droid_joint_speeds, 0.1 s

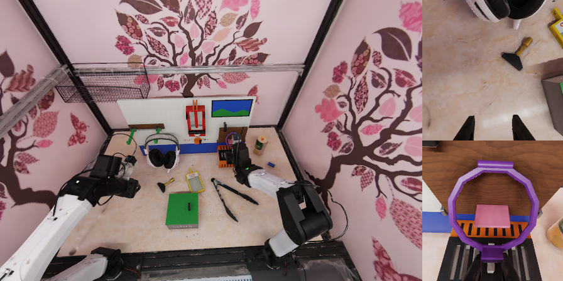R joints 18 92 49 15 16 6, 450 -205 142, 89 0 -46, 2 -100 3, 20. L joints -11 64 58 -56 2 3, 259 244 172, 45 -12 -88, -26 -97 0, 38. Camera -73 -51 817, 66 -4 -75, -5 -100 1

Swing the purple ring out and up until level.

[-0.01, -0.13, 0.62, -1.17, -0.09, 0.11, 0.81, 0.00, 0.00, 0.00, 0.00, 0.00, 0.00, 0.58]
